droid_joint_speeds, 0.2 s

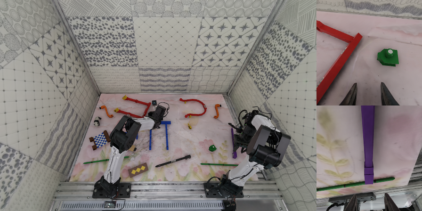R joints -30 101 71 -78 5 -14, 197 -439 70, -33 8 -94, -27 -96 1, 41. L joints -34 126 79 4 -32 -27, 499 79 43, 80 9 -59, 11 -99 1, 36. Camera -118 57 881, 64 -1 -77, 0 -100 0

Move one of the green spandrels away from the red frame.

[0.00, 0.00, 0.00, 0.00, -0.01, 0.00, 0.55, 0.01, 0.13, 0.13, 0.12, 0.03, 0.18, 0.60]
